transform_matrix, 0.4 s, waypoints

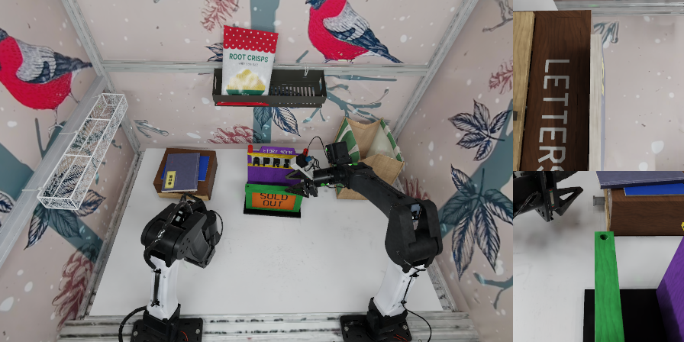R 404 -67 196, 11 90 -42, 99 -11 1, 50. L 400 287 105, 84 54 -5, 5 2 100, 43. Camera -128 72 919, 63 -3 -78, -2 -100 2
right matrix: 0.037 0.994 0.106 0.404 0.420 -0.112 0.901 -0.067 0.907 0.011 -0.421 0.196; gripper: 0.050
left matrix: -0.535 0.049 0.843 0.400 0.845 0.023 0.535 0.287 0.007 0.999 -0.053 0.105; gripper: 0.043

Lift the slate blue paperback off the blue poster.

right matrix: 0.045 0.996 0.083 0.400 0.412 -0.094 0.906 -0.064 0.910 -0.007 -0.414 0.196
left matrix: -0.536 0.064 0.842 0.400 0.844 0.017 0.536 0.287 0.020 0.998 -0.063 0.103; gripper: 0.042
